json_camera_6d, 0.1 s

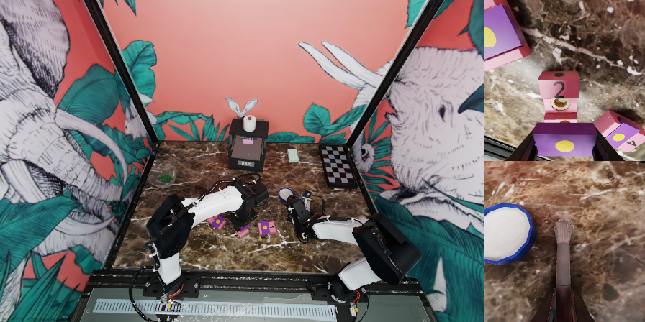R 261 230 916, 21 -5 98, 95 26 -19, 13. L 2 261 822, 0 64 77, 81 -45 38, 54. Camera 863, 1 -64 -77
{"right": {"position": [0.261, 0.230, 0.916], "rotation": [0.245, -0.964, -0.103, 0.945, 0.261, -0.195], "gripper": 0.013}, "left": {"position": [0.002, 0.261, 0.822], "rotation": [-0.584, -0.625, 0.518, 0.812, -0.446, 0.377], "gripper": 0.054}}

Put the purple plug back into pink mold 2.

{"right": {"position": [0.268, 0.228, 0.917], "rotation": [0.256, -0.959, -0.120, 0.934, 0.277, -0.224], "gripper": 0.000}, "left": {"position": [-0.001, 0.264, 0.828], "rotation": [-0.586, -0.623, 0.519, 0.810, -0.434, 0.394], "gripper": 0.013}}
